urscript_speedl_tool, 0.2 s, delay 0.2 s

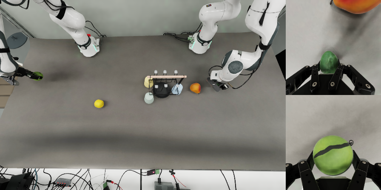R -912 839 488, 16 95 27, -86 0 50, 75. L 579 907 414, 27 95 15, -50 1 87, 59. Camera 936, -4 94 34, 100 4 0

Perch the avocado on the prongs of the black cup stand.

speedl(in_tool([0.000, 0.000, 0.000, 0.00, 0.00, 0.00]), a=5) # right
rq_move(154) # right
speedl(in_tool([-0.024, 0.001, -0.064, 0.00, 0.00, 0.00]), a=5) # left
rq_move(202) # left
